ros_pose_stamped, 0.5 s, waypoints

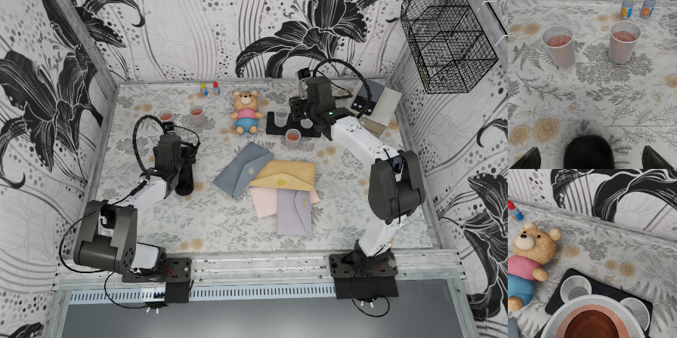R 492 -138 197, 78 23 -58, 28 -96 0, 50. L 376 264 113, 80 7 -59, 9 -100 0, 76. Camera -166 21 995, 46 -1 -89, -3 -100 0
right_pose: {position: {x: 0.4920, y: -0.1376, z: 0.1968}, orientation: {x: -0.880, y: -0.128, z: -0.452, w: 0.063}}
right_gripper: {position: 0.0499}
left_pose: {position: {x: 0.3761, y: 0.2635, z: 0.1128}, orientation: {x: -0.892, y: -0.038, z: -0.450, w: 0.020}}
left_gripper: {position: 0.0762}

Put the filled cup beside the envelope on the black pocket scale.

right_pose: {position: {x: 0.5129, y: -0.2932, z: 0.2268}, orientation: {x: -0.892, y: -0.005, z: -0.452, w: -0.001}}
right_gripper: {position: 0.0483}
left_pose: {position: {x: 0.3763, y: 0.2635, z: 0.1131}, orientation: {x: -0.891, y: -0.038, z: -0.451, w: 0.021}}
left_gripper: {position: 0.0759}
